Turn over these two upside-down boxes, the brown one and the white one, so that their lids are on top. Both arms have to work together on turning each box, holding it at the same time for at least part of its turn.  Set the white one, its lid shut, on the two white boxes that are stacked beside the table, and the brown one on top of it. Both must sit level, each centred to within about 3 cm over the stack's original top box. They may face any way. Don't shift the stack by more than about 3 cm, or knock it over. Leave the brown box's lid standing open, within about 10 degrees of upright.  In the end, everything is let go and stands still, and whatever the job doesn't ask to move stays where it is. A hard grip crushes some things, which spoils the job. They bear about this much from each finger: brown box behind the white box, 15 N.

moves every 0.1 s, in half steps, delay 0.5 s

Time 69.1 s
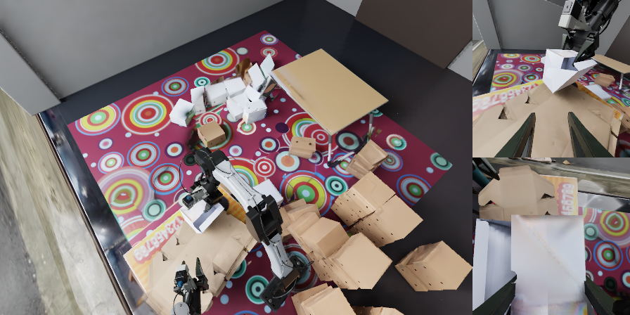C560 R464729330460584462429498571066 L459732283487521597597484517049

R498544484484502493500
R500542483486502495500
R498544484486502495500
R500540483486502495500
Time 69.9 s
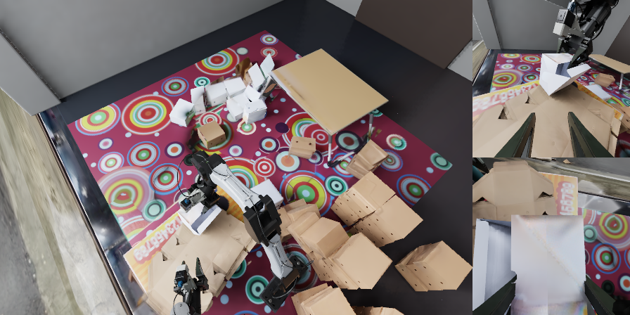C560 R461734330460584463428496569066 L459732283487521597597484517049

R500524483486502495500
R497522486487500496500
R498516487490500499500
R498508493494500500500
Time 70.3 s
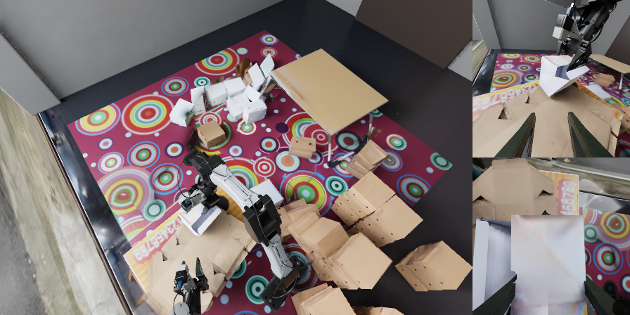C560 R461735330460584463428496569066 L459732283487521597597484517049

R500506494
R503504497
R501504499
R501504499
R503504500
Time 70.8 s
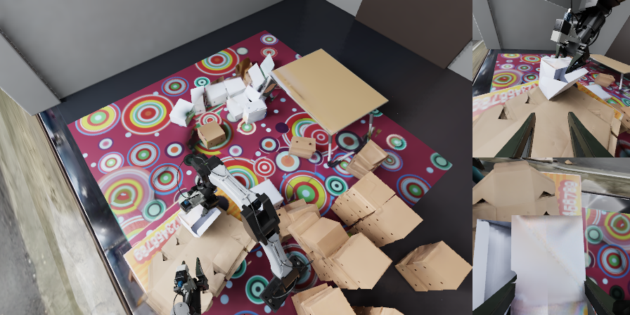C560 R461738329460582459428500569066 L459732283487521597597484517049

hold
hold
R503502503
hold
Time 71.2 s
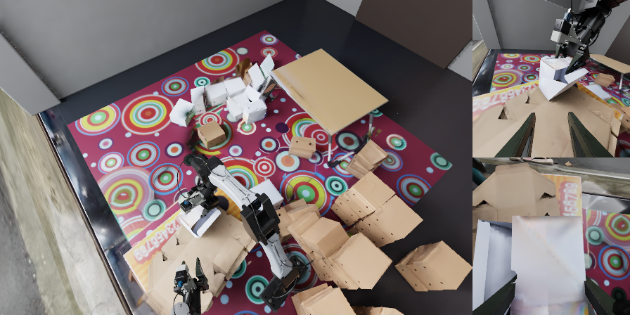C560 R460738328460582458428500569066 L459732283487521597597484517049

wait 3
R503502503501500499525 L503496503
R503502503501500499525 L506492505
R506482508501500499513 L509490508
R509462514 L507488510
R508444524 L503490511
R505434532509500508500 L503492511
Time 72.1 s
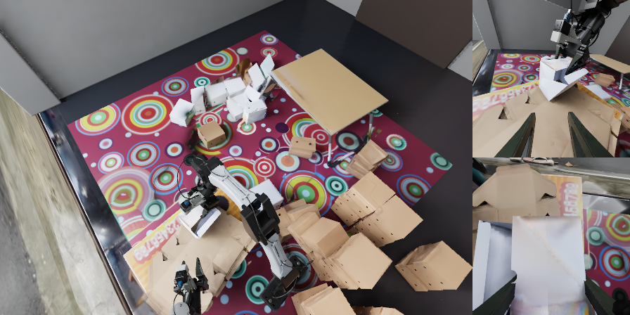C560 R461738328460582458428501569072 L459732283487521597597484516049

R512434534507508515500 L502494513
R518440533505514521500 L502494513
R529442522502524527500 L502496513
R536434509499532533500 L502500513
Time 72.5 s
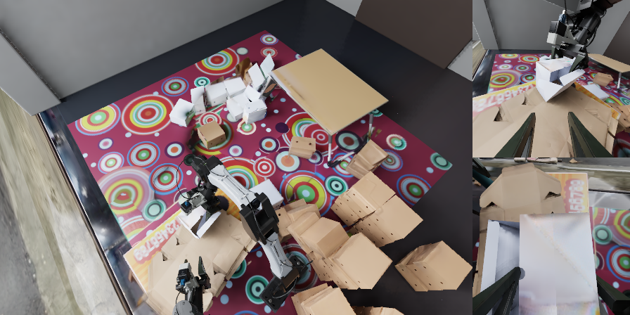C560 R462737326465582455428507569090 L461731284488521597598484515049

R541428497498536537495 L503504511
R541426492497538538495 L503508508
R541438489495540537495 L504512507
R539448485493540537495 L504512507
